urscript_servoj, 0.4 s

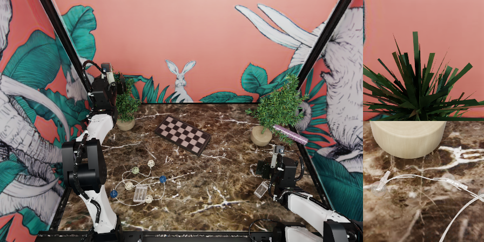R joints -1 62 15 16 12 2, 300 -340 79, 80 -23 -56, -20 -97 10, 93. L joints 2 110 86 26 -2 5, 596 367 331, 99 13 1, 13 -99 -9, 80. Camera -116 55 880, 64 0 -77, 0 -100 0
servoj([-0.0131, 1.0832, 0.2608, 0.2744, 0.2110, 0.0310]) # right
rq_move(0) # right
servoj([0.0347, 1.9121, 1.4959, 0.4463, -0.0327, 0.0876]) # left
rq_move(36) # left

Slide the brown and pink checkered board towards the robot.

servoj([0.1711, 1.0401, 0.5083, -0.1148, 0.3174, 0.2367]) # right
rq_move(14) # right
servoj([0.0308, 1.6350, 1.1908, 0.4776, -0.0379, 0.0876]) # left
rq_move(35) # left
